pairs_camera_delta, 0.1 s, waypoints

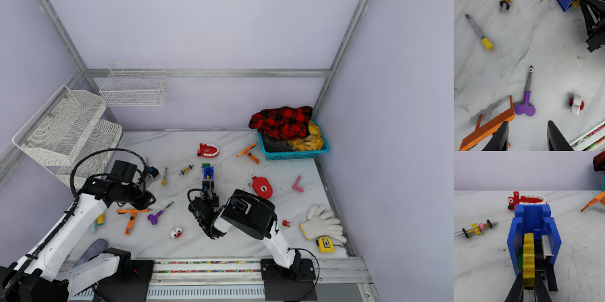R -89 172 918, -4 -60 80, 100 -3 3, 11. L -302 185 767, 22 33 92, 84 41 -35, 38. Camera 883, 1 -62 -79

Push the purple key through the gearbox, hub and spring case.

R: position x=+0 y=+0 z=+0 rotation rx=+0.1 ry=+0.0 rz=-0.2 grip=-11 | L: position x=+10 y=+34 z=+67 rotation rx=-5.2 ry=-0.4 rz=+8.5 grip=-1
